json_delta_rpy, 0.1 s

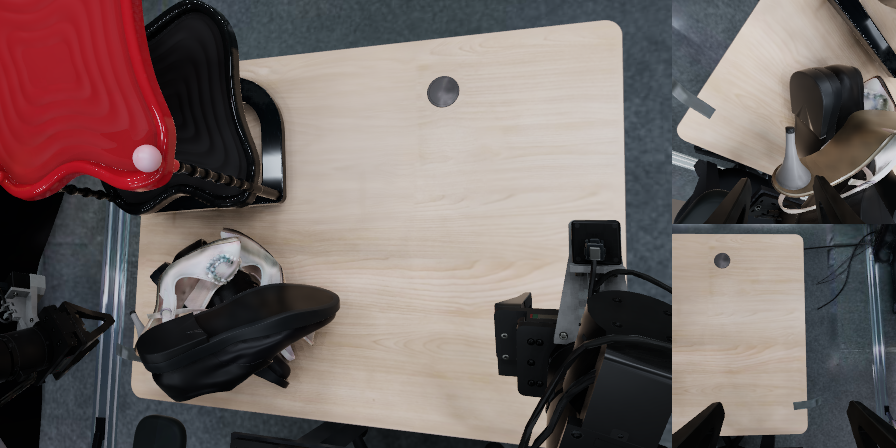R 280 -231 319, 48 -3 -88, -2 -100 2, 92. L 212 415 188, 17 -16 -97, 62 -75 23, 47. Camera 300 -199 867, 9 34 -94, 3 -94 -34

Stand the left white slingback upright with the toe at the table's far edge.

{"left": {"position": {"x": -0.9, "y": -1.1, "z": -0.8}, "rotation": {"roll": 0.0, "pitch": 0.2, "yaw": -0.1}}}
